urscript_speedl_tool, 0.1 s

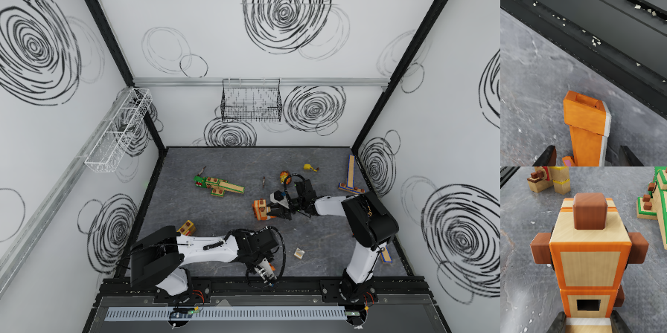R 88 817 426, -91 40 -1, -1 1 100, 31. L 62 851 222, 39 92 5, -81 36 -46, 47. Camera 886, 0 77 64, 100 -1 0

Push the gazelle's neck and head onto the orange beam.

speedl(in_tool([0.000, 0.000, 0.000, 0.00, 0.00, 0.00]), a=5) # right
rq_move(204) # right
speedl(in_tool([0.001, 0.005, 0.004, 0.00, 0.00, 0.00]), a=5) # left
rq_move(129) # left
